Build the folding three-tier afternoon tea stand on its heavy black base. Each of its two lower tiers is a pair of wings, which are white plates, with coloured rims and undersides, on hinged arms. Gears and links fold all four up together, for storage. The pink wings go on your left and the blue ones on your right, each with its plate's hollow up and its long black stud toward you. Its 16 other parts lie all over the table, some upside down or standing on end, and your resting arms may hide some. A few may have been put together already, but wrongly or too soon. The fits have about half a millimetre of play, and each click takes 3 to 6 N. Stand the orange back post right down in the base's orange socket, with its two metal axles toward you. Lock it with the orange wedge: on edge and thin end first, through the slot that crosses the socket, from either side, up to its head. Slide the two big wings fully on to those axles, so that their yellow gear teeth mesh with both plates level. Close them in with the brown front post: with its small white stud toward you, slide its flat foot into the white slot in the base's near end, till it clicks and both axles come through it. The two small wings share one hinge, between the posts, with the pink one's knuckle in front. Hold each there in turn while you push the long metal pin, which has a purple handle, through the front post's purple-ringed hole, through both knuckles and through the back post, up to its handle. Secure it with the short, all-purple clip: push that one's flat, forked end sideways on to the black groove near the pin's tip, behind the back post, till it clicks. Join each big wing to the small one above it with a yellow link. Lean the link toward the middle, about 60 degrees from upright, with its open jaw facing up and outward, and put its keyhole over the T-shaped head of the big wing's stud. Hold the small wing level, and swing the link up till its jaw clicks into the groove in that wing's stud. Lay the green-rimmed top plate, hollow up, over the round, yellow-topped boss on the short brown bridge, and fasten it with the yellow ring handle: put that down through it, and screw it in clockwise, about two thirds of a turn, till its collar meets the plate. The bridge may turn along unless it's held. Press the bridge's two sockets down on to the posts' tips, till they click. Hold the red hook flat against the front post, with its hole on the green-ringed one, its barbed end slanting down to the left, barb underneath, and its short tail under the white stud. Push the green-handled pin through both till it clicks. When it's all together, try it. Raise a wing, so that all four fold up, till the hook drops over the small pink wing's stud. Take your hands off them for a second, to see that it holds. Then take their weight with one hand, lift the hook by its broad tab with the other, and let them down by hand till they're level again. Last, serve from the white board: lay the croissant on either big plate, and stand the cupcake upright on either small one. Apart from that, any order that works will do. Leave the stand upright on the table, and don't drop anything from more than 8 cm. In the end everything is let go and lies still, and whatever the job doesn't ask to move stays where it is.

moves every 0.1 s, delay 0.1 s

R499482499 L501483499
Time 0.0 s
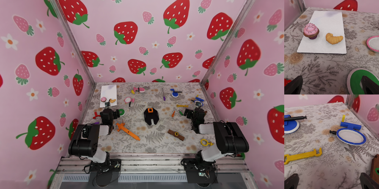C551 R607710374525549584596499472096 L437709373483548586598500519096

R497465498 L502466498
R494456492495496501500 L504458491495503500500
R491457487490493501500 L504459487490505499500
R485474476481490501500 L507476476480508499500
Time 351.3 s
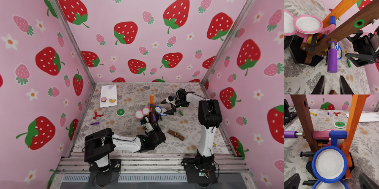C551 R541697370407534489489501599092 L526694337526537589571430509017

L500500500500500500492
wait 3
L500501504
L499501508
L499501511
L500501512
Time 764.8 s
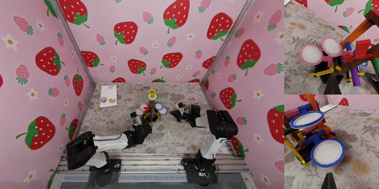C551 R559710368416531544551520584000 L503688346512535593586450508000

R498519501506495491500 L502464509510494486500
R498519504505496492500 L503468508508496487500
R498516503502497494500 L504475506506498490500
R497513503501498495500 L502485504504499493500
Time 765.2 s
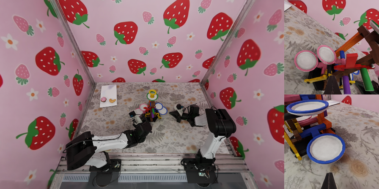C551 R558714368416534543548507588000 L503681348510527596581442508000

R496512503501498495500 L502494501502500497500
R494514503501498495500
R494515503501498495500 L501502500
R496512503500499496500 L501503499
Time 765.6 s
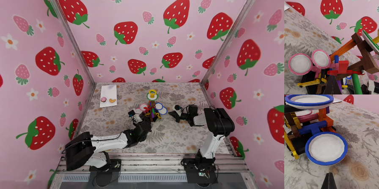C551 R557716369417536543546500589000 L504677349510523597577437507000

R499508503 L500503499
R501506503 L500503499
R501505503 L500503499
R500505503 L500503499
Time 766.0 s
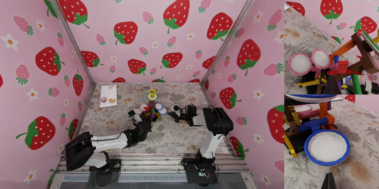C551 R556717369418537543545497589000 L504677349511523597577437507000

R500505502 L500503499
R500505501497500500500 L500503499
R500505499497500500500 L500503499
R500504498497500500500 L500503499
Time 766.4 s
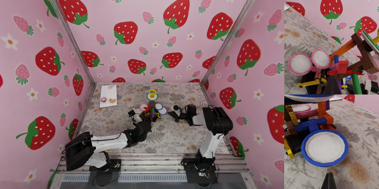C551 R556717370418538543545497589000 L504677349511523597577437507000

R500503498 L500503499
R500502499 L500503499
L500503499
L500502500
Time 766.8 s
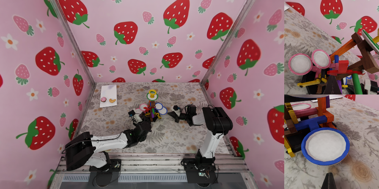C551 R556718370418539542545499589000 L504677349511524597578437507000

L500502500
hold
hold
R494502503
R487504506
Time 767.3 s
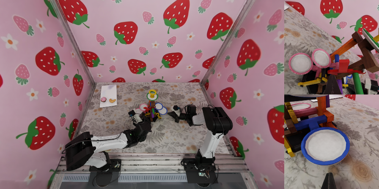C551 R556718370418539542545499589000 L504678349511524596578438507000

R486500507
R490494508
R498484508503502502500
R502480508503502503500
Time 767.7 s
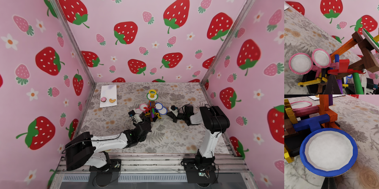C551 R552720370418540540544500590000 L504678349511524596578438507000

R502473505504502504500
R501465505505501505500
R497458503506500506500
R494458500505499507500
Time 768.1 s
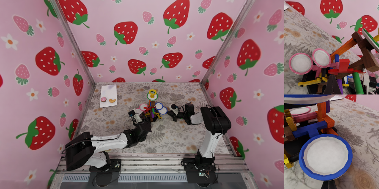C551 R552716372418538542545499589000 L504678349511524596578438507000

R490457499505499508500
R488456498505499508500
R483456496506498508500
R480456495507498508500
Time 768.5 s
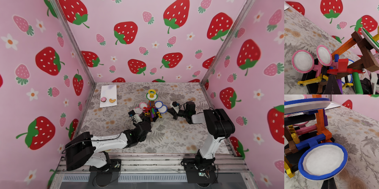C551 R551708373417534544547500588000 L504678349511524596578438507000

R477459495507498509500
R477462495506499509500
R476465496506500508500
R475465496507500508500
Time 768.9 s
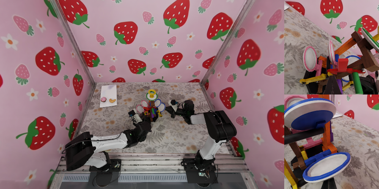C551 R544700372414528543545501589000 L504678349511524596578438507000

R478468497507500508500
R482472497507500507500
R488477497506501506500
R490479498506501505500
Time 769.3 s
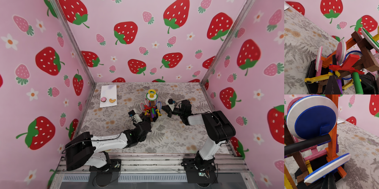C551 R538695371413523543544501590000 L504678349511524596578438507000

R491481498506501505500
R492482498506501504500
R492484498505501504500
R492486497505501504500
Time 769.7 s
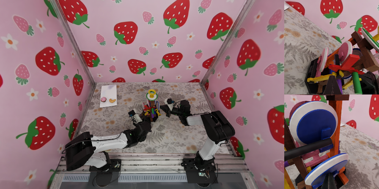C551 R535693371412520544545500589000 L504678349511524596578438507000

R493487497504501504500
R496489498504501503500
R498491498503501503500
R500493498503501502500
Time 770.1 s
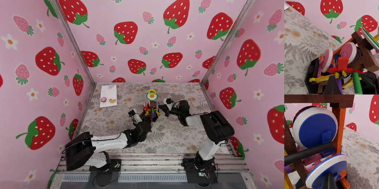C551 R533691371412517545545499589000 L504678349511524596578438507000

R500493498502500502500
R500494497
R500494497
R500495497
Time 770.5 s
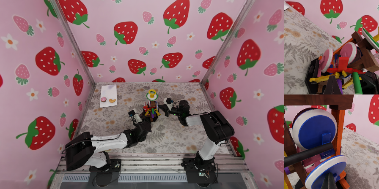C551 R533691371412517545545499589000 L504678349511524596578438507000

R500495498
R499495499
R499495499
R499496499
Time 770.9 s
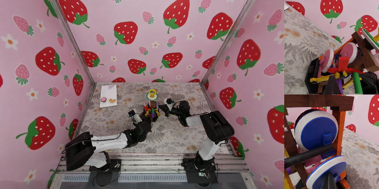C551 R533690371412516545546499589000 L504678349511524596578438507000

R500497499
R500497500
R500498500
hold
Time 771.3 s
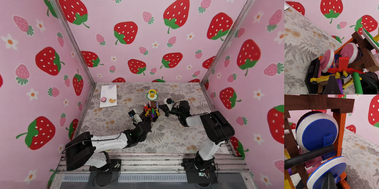C551 R533690371412515545545499589000 L504678349511524596578438507000

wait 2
R504501501
R508502501499500499500
R512503502499500498500
R514505501499500497500
R515508501498500496500
R514510500497500496500
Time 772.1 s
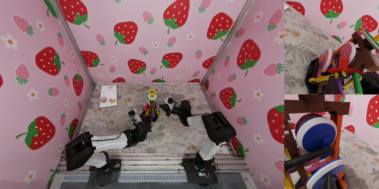C551 R535689371412515546546498589000 L504678349511524596578438507000

R513512499497499496500
R513513499497499496500
R512513499497499496500
R511512499497499497500
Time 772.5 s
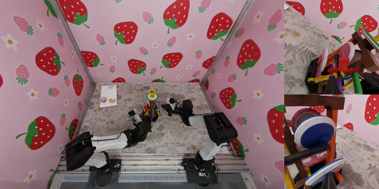C551 R539690372413518546546498589000 L504678349511524596578438507000

R510511499497499497500
R510511499498499497500
R510511500498499497500
R508510500498499497500
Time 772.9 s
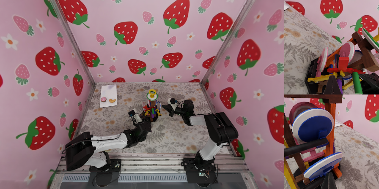C551 R541692372413520545546498589000 L504678349511524596578438507000

R506508499498499498500
R504507499
R503506500
R503505500
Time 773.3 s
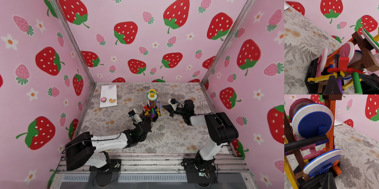C551 R542693371413521545545497589000 L504678349511524596578438507000

R503506500
R503505501
R502504501
R500503501
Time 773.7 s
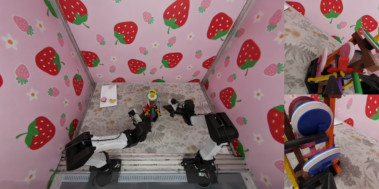C551 R543694371413522544545498589000 L504678349511524596578438507000

hold
hold
hold
hold
hold
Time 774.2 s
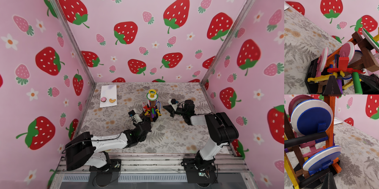C551 R543694371413522544545498589000 L504678349511524596578438507000

hold
hold
hold
hold
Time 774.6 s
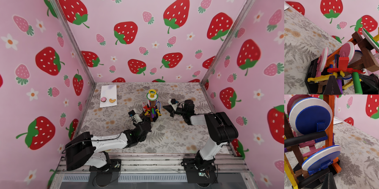C551 R543694371413523544545498589000 L504678349511524596578438507000

hold
R503508508492498498500
R505516516485496496500
R503528522479494494500
R500540519474492493500
R493549509473491494500
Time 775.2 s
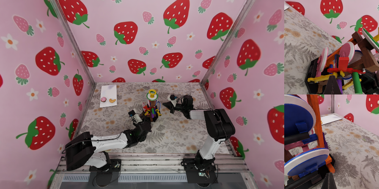C551 R543696380413529539542505590000 L504678349511524596578438507000

R490548500475492495500
R489540495479493496500
R490530494483494497500
R491518494489495498500
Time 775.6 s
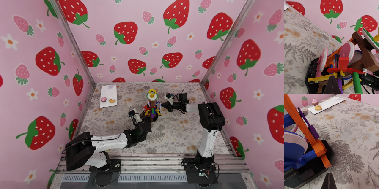C551 R542709385413541527538523590000 L504678349511524596578438507000

R491515493491495499500
R492514493492496499500
R492514495493496499500
R493513495493497499500
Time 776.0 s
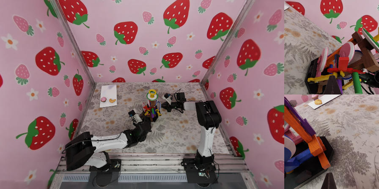C551 R540714386413545521536528589000 L504678349511524596578438507000

R493511495494497500500
R494511496494497500500
R494511496494497500500
R494509496495497500500
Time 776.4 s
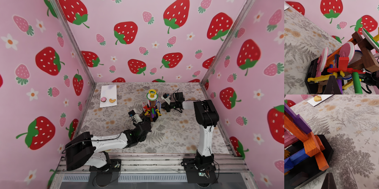C551 R538716386413546518535531588000 L504678349511524596578438507000

R495506494496497500500
R496504493497498500500
R496503493497498500500
R497503493497498501500
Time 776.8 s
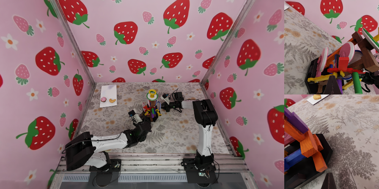C551 R538718387413547517535533588000 L504678349511524596578438507000

R497503493497498501500
R497502494
R498502496
R499501497
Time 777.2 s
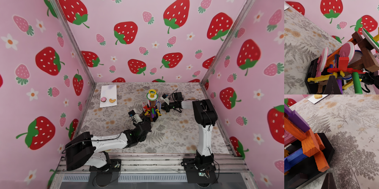C551 R537718386413547515534535587000 L504678349511524596578438507000

hold
hold
hold
R499502501
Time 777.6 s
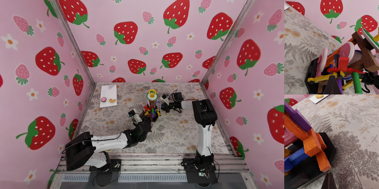C551 R537718385413547514533535587000 L504678349511524596578438507000

R498503502
R498503502
R498501502
R498498503
R499497503
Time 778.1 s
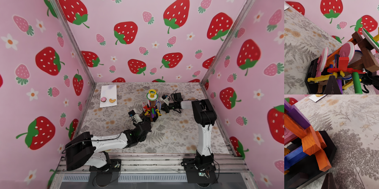C551 R537720385413547513533537587000 L504678349511524596578438507000

R499498503
R499498504
R499498503
R500498503
R500498503
R500499502
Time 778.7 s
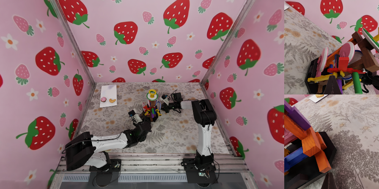C551 R536719385413547514533536588000 L504678349511524596578438507000

hold
hold
hold
hold
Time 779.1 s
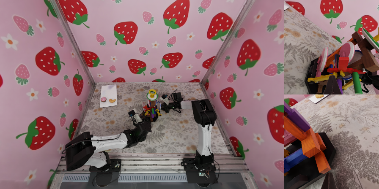C551 R536719385412546514533535588000 L504678349511524596578438507000

R498501500
R495501500
R494502500
R493502500
R493503500
R494503501
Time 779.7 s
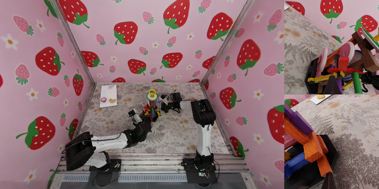C551 R534719385412546513532535588000 L504678349511524596578438507000

R497504501
R498504500
R498504499
R498504499
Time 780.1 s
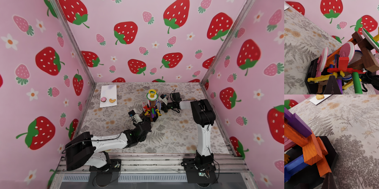C551 R533718386412546514533536588000 L504678349511524596578438507000

R498504499
R498503498
R498503498
R499502497
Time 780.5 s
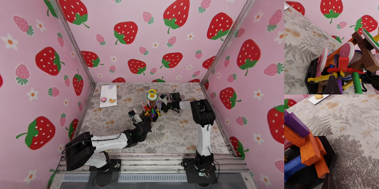C551 R533719386413547515534535588000 L504678349511524596578438507000

R499501497
R499501497
R499501497
R499501497
R499501497
R499501497
R499501497
R499501497
R499501498
R499501498
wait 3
R504501500
R509501501
R514499499501501500500
R519496498502501500500
R524487492506503502500
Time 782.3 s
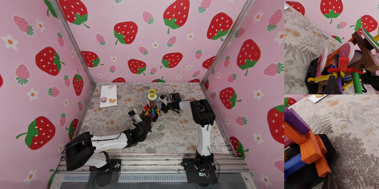C551 R534721385413547514533535587000 L504678349511524596578438507000

R527474490512504503500
R528456485520506505500
R530444489527509506500
R525434495532510507500
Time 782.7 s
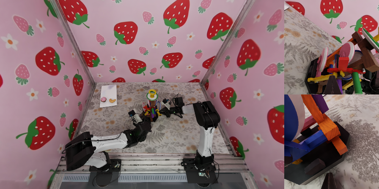C551 R538720374413546516534534588000 L504678349511524596578438507000

R518430501534510508500
R510430507535511508500
R506432510534512508500
R507447515526511506500
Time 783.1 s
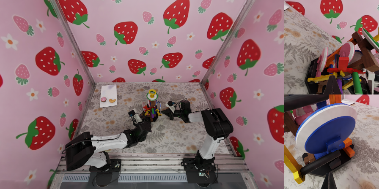C551 R541706367411534531537515592000 L504678349511524596578438507000

R508459519519510504500
R511470521514509502500
R512478518510508501500
R512481516508507500500
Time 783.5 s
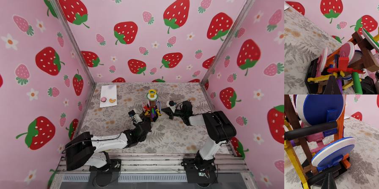C551 R540699368411526537540504592000 L504678349511524596578438507000

R512483515507507500500
R510484512506506500500
R508488510505505500500
R505493507503503500500
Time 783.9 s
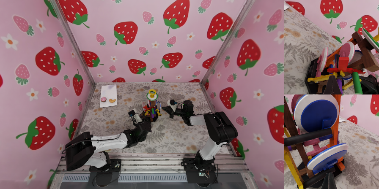C551 R541695370412523542543500590000 L504678349511524596578438507000

R502498503
hold
hold
hold
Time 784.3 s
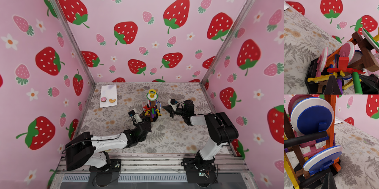C551 R542694371413523544545498589000 L504678349511524596578438507000

R494495500501500502500 L501502507
R488491500501500503500 L502504514
R484490499502500503500 L503505520
R483491498501499503500 L506503521
R484491498502499503500 L509498521501503498500
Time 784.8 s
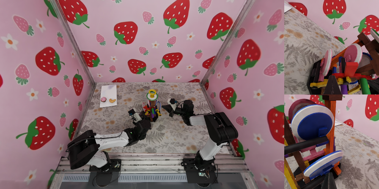C551 R540693371413521545546498589000 L502681353508525596579440509000

R485492499502500503500 L511495522502503497500
R485493499502500503500 L511492516502503497500
R484494499501500503500 L510492510502503497500
R488497499 L509488505502504499500
